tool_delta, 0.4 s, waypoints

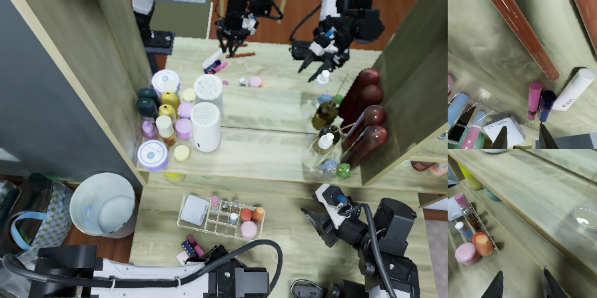R 216 745 178, -58 51 63, 74 0 68, 37. L -24 827 63, -10 94 32, -79 12 -60, 28. Camera 896, 1 92 40, 100 -1 0

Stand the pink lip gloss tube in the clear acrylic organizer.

R500499500501499500501 L498510515495502503499
